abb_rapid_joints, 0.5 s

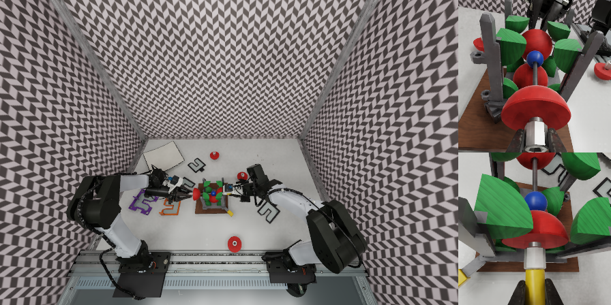R joints 27 87 45 -14 -36 -60, 270 -60 101, 16 74 -66, 97 2 25, 15. L joints 1 106 49 -39 74 87, 267 145 95, -2 -97 -26, -99 -2 16, 19. Camera -45 -55 799, 63 1 -77, 0 -100 -1
T_ROB_R: MoveAbsJ [26.5,86.8,45.4,-13.7,-35.5,-60.3], vmax, fine, tool0;
T_ROB_R: g_MoveTo 15.4;
T_ROB_L: MoveAbsJ [0.7,106.2,48.7,-38.7,73.7,86.6], vmax, fine, tool0;
T_ROB_L: g_MoveTo 19.3;

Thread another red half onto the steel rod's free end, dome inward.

T_ROB_R: MoveAbsJ [26.5,86.8,45.4,-13.9,-35.8,-60.3], vmax, fine, tool0;
T_ROB_R: g_MoveTo 0.0;
T_ROB_L: MoveAbsJ [-5.9,102.3,42.7,-14.8,73.3,63.5], vmax, fine, tool0;
T_ROB_L: g_MoveTo 5.2;
